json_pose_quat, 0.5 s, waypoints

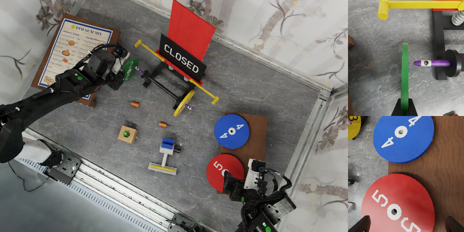R 260 -330 152, 48 36 -80, 34 -92 -21, 88. L 406 220 103, 55 -11 -83, -18 -98 0, 7. Camera 203 -118 1022, 16 9 -98, 46 -89 -1
{"right": {"position": [0.260, -0.330, 0.152], "rotation": [0.149, -0.940, -0.135, -0.275], "gripper": 0.088}, "left": {"position": [0.406, 0.220, 0.103], "rotation": [0.029, 0.952, -0.087, 0.293], "gripper": 0.007}}

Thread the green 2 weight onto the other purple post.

{"right": {"rotation": [0.149, -0.940, -0.136, -0.276], "gripper": 0.089}, "left": {"position": [0.426, 0.215, 0.118], "rotation": [0.032, 0.937, -0.082, 0.338], "gripper": 0.000}}
